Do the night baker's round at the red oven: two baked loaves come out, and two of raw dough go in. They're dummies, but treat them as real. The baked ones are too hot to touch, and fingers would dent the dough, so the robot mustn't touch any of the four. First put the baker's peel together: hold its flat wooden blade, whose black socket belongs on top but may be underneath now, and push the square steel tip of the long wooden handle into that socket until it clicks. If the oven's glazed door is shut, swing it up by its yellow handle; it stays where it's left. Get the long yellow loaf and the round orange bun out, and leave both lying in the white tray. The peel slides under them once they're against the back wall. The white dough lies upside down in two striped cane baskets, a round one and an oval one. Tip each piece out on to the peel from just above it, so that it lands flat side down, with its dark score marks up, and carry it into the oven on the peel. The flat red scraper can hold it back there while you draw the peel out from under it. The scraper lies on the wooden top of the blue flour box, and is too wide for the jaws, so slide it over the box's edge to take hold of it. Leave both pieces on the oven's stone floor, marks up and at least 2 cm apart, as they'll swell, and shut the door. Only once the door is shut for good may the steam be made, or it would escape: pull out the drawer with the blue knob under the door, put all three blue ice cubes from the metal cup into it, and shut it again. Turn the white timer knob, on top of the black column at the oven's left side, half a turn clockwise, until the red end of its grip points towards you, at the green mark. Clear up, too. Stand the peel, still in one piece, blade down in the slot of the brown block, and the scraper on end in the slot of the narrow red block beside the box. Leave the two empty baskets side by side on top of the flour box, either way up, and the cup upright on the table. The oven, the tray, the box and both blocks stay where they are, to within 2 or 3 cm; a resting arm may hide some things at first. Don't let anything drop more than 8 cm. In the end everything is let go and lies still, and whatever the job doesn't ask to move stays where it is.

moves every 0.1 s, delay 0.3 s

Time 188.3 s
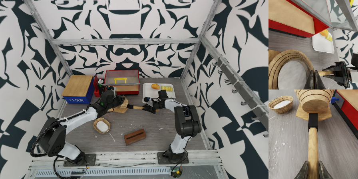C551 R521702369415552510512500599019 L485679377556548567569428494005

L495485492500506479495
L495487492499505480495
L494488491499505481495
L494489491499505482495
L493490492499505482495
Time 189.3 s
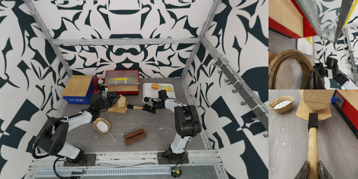C551 R521702368415552510512501599019 L476676378573520566530405496005

L493497493499504485495
L495496492499504488495
L496496492500504490495
L500493491500504495495
L502492491500504498495
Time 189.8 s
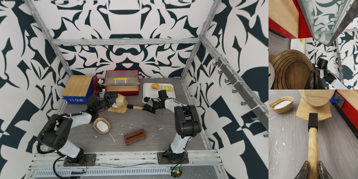C551 R521702368415552510512501599019 L472675379575508565512401498005

L503487491499503502495
L505479491500503504495
L506472492501503505495
L506473493502502505495
L505487493499502505495
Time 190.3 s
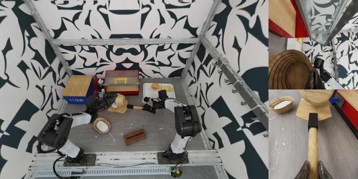C551 R521702369415552510512500599019 L472673379576505565508400498005

L504498493498501505495
L502503494497501504495
L502501494499501502495
L502496494
L503493494
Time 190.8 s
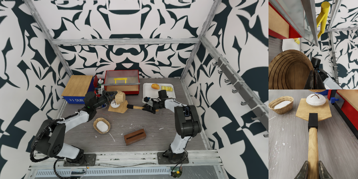C551 R521702369415552510512500599019 L473665379576507564512401496005

L503493494
L503493494
L502493494
L502493494
L502494494
L502496495
L501496496
L501496496
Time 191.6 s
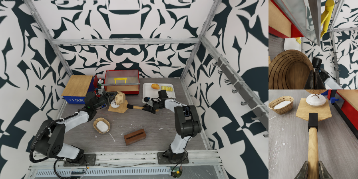C551 R521702369415552510512500599019 L473665378576508564513401497005

L501496496
L501496496
L501496496
L501496496
L501497496
L501498497
L501500497
L501501497
L501500498
L501500498
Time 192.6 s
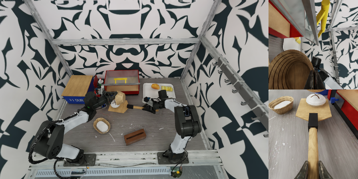C551 R521702369415552510512500599019 L473664378576508564513401496005

L501500498
L502500498
L502500498
L501500498
L501500498
hold
L494498497500501503495
L488497496501501505495
R501500496500502500490 L475493495502501509495
R503499492500504500490 L464491495503501512495
R503499491500504500490 L467494496501502511495
R505496488500508500490 L468498494500503514495
R507495485501511499490 L468504494499504516495
R509496481500514499490 L464506494499504517495
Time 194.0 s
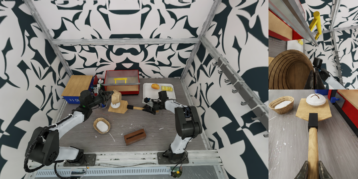C551 R521702366415552511513501599019 L465660377575511566521402493005

R509495483501517499490 L461505495499504518495
R509496485501520498490 L461506495499505519496
R508497488501520498490 L466507495499505518496
R507496491501522498490 L465510496499506519496
R507495494501525498490 L465513498498506520496
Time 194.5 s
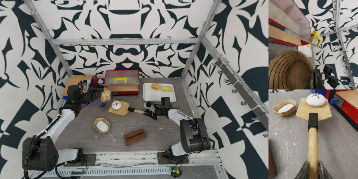C551 R523700356416550520524501597019 L449655378570522568539409489005

R507496498501523498490 L470516500496505517496
R506494502501526499490 L469519503496505518496
R505493506502529499490 L468520505496505519496
R506494508502526499490 L472518505496504516496
R505491513503529499490 L471518508497503518496
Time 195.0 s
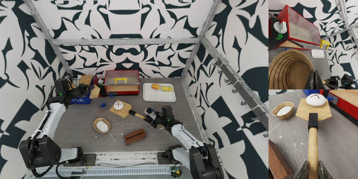C551 R523698345421550535542502591019 L433651379563535569561422484005

R504489517503532499490 L469520511497503520496
R506492518503529499490 L474519511497502516496
R506490521504530500490 L471521515497501518496
R507488526505533500490 L470524518498501520496
R505487526506531500490 L467523528499500523496
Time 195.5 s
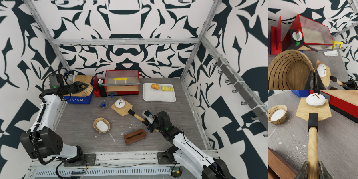C551 R520696340429552548558503582019 L421651384555547569577439480005

R505483527507527501490 L465525533500500525496
R509478530509524503490 L475524522498500518496
R509473530511520504490 L478524524498499518496
R506470528512516504490 L479524528499499520496
R503470525512512505490 L482521526499499516496
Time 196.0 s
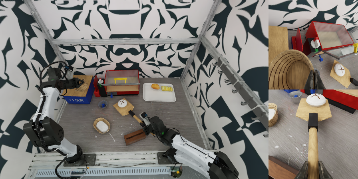C551 R518700339442558558572503569019 L411653394541557571590463477005

R501470524511511505490 L484525530499499517496
R501471523511510505490 L485526535500500518496
R501471523512510504490 L487521534501500517496
R501471523512510504490 L488522538502500518496
R501471523512510504490 L489524539502499518496
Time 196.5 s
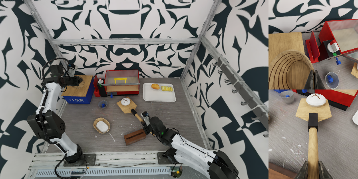C551 R520700340447558561577503564019 L404658403527564572596484478005

R501471523512509504490 L490522539502499517496
R501471523512509504490 L492523539502499516496
R501471523511509504490 L492522535501498514496
R501471523511509504490 L493520532502498513496
R501471523512509504490 L494518527501498511496
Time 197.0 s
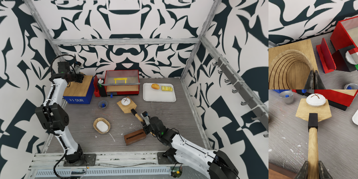C551 R520700340447558562577503563019 L401663416514566574597506476005

R501471523511509504490 L495517521501498508496
R501471523511509504490 L496515519500499507496
R501471523511509504490 L496515517500499505496
R500472522511509504490 L497515516500499504496
R501472522511509504490 L498517514499499504496
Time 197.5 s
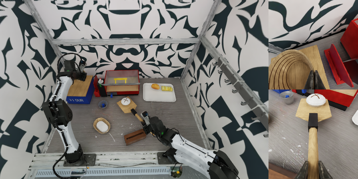C551 R520700340447558562577503563019 L400666425505566575595520476005

R502474521511509504490 L499517514499499504496
R502477519510509504490 L499516515499499503496
R502477519510508504490 L499516512
R502477519510508504490 L498516510
R502477519510508504490 L498515507
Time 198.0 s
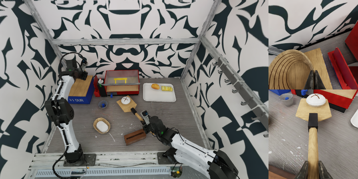C551 R519699341448557563578502563019 L400667429501565576594526477005

R501477518510508504490 L499514506
R501477518510508504490 L499514506
R501477518510508504490 L499514506
R501477518510508504490 L499514506
R501477518510508504490 L499515505
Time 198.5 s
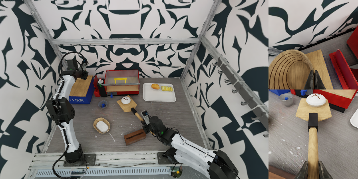C551 R520699341448557563578502562019 L400668431500565576593527477005

R501477518510507504490 L499516505
R501477518510507504490 L499516505
R501477518510507504490 L499516505
R501477518510507504490 L499516505
R501477518510507504490 L499516505
R501479516509507503490 L499515504
R500482513508506503490 L500510503
R501488509505504502490 L500504501
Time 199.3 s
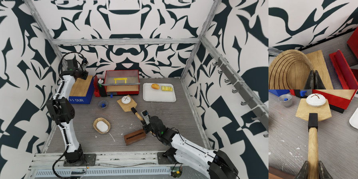C551 R520698342448556564579502562019 L400668431500565576593527477005

R501494506503503501490
R501496504502502501490
R501495504502502501490
R501495504502502501490
R501495504502502501490
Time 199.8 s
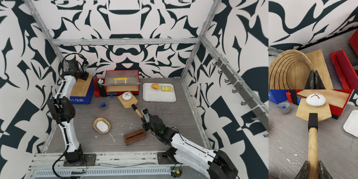C551 R519694345450552569581500559019 L399671432500566575593527477005

R500495504502502501490
R500495504502502501490
R500495504502502501490
R501494504503502501490
R501494504503502501490
R501495504502502501490
R501495503
R501496503
R500496502
R500497502
R501497502
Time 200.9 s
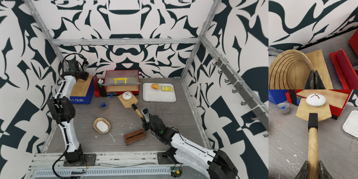C551 R520694345450551570581500558019 L400672432500566575594527477005

R501497502
R501497502
R501497502
R501497502
R500497502
R500497502
R500497501
R500498501
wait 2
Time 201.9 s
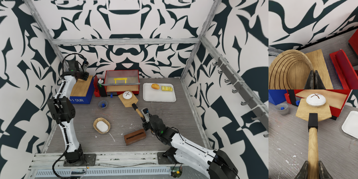C551 R520694346451551571582499557019 L400672432500566575594527477005

R496498504 L500501500
R493499508 L500503500
R487499516 L501508500
R483499522 L501511500
R478497525 L501510500
R477495527501499502490 L501505501503500501496
R474494527 L501502500
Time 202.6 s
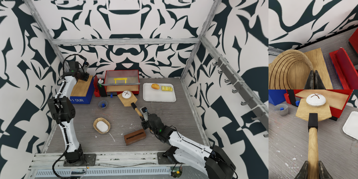C551 R517694348451552570582499557019 L400675432500567574594526476005

R472494527500499502490 L501502499
R471495525 L501502498
R470496523499498501490 L501502497
R471498522498499500490 L501502497
R472499521 L501502496
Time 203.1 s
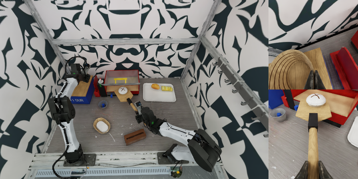C551 R508694359452552571583499556019 L400678433499565576593528478005

R475495517495499497490 L501502496
R480493514492499495490 L501502496
R488487509487499492490 L501502496
R494487505483499489490 L501502496
R497486502481499488490 L501502496
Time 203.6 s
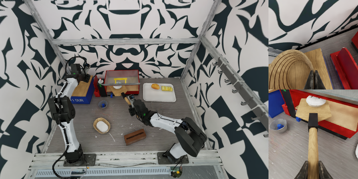C551 R496689371451552570583501556019 L400678433498565576593529478005

R498487500480498487490 L501501496
R500486500479498487490 L501502496
R501485500479498487490 L501502496
R502485498479498488490 L501501496
R501484497480498488490 L501502496
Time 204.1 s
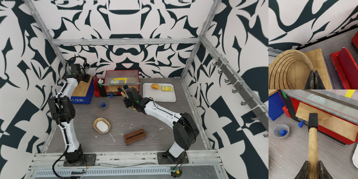C551 R490677377457566562583500556019 L400678433498565576593529478005

R502487495483497490490 L501502496
R502490494486497492490 L501502496
R503496492491497495490 L501502496
R504500490494497497490 L501502496
R505502488496497498490 L501502496
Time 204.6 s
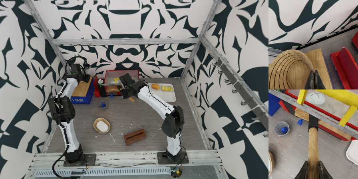C551 R488669381468582547584501555019 L400678433498565576593529478005

R506502487496497498490 L501502496
R510502481496497498490 L501502496
R513503476496497498490 L501501497
R517503469496497498490 L501502497
R520501466496497498490 L501502497
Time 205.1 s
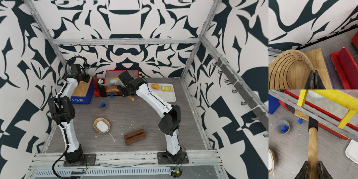C551 R487667381469584545583502555019 L400678433498564576593529478005

R520499466497498498490 L501501497
R519501466497498498490 L501502497
R520506465497498498490 L501502497
R523511463497498498490 L501502497
R528515462498499499490 L501501497
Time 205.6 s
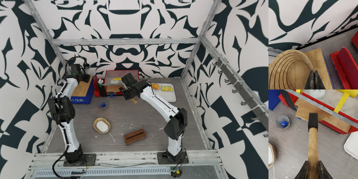C551 R492666375468583545583502555019 L400678433498564576593529478005

R531515461500499500490 L501502497
R532514462502499501490 L501502497
R531513465503499501490 L501502497
R522512475 L501502497
R519514478501499499490 L501501497
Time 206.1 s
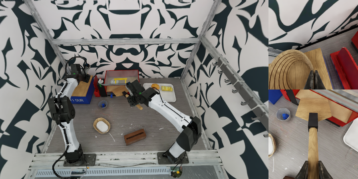C551 R501668364466581547583502556019 L400678433498564576593529478005

R517516480501499499490 L502501497
R519520478 L502502498
R518517479499498497490 L501502498
R513514484499498497490 L501501498
R512516485498498497490 L501501498
